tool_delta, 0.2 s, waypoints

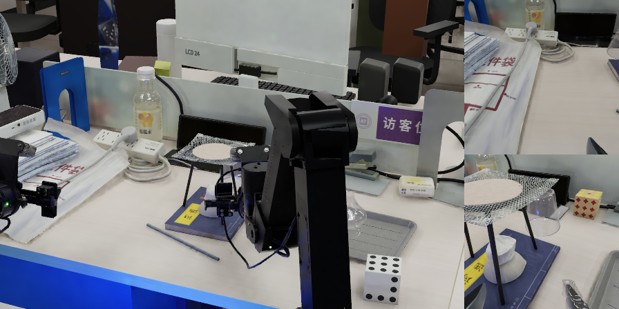R 28 593 1224, -12 18 98, 99 2 12, 55. L -354 578 1206, 31 21 93, 95 0 -32, 88. Camera 699, 0 39 92, 100 0 0

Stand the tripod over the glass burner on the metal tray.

R499487503503503500501
